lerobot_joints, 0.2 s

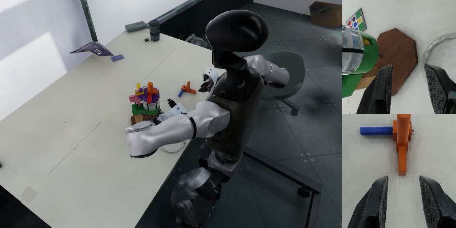R joints 32 -45 -5 -24 42 22 0, 196 -252 50, 76 8 -65, 10 -99 0, 27. L joints -97 81 -126 -49 -28 15 7, 195 57 132, 33 -61 -72, -84 16 -52, 30. Camera -109 506 825, 34 -54 -77, -84 -53 0
{"right_j1.pos": 32.3, "right_j2.pos": -44.6, "right_j3.pos": -5.4, "right_j4.pos": -24.5, "right_j5.pos": 41.8, "right_j6.pos": 21.7, "right_j7.pos": 0.3, "right_grip.pos": 32, "left_j1.pos": -96.8, "left_j2.pos": 81.4, "left_j3.pos": -126.0, "left_j4.pos": -48.8, "left_j5.pos": -27.9, "left_j6.pos": 14.9, "left_j7.pos": 6.5, "left_grip.pos": 35}

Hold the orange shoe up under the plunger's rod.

{"right_j1.pos": 32.4, "right_j2.pos": -44.6, "right_j3.pos": -5.4, "right_j4.pos": -24.5, "right_j5.pos": 41.8, "right_j6.pos": 21.7, "right_j7.pos": 0.3, "right_grip.pos": 32, "left_j1.pos": -84.4, "left_j2.pos": 80.6, "left_j3.pos": -128.2, "left_j4.pos": -41.8, "left_j5.pos": -24.4, "left_j6.pos": 3.4, "left_j7.pos": 18.3, "left_grip.pos": 36}
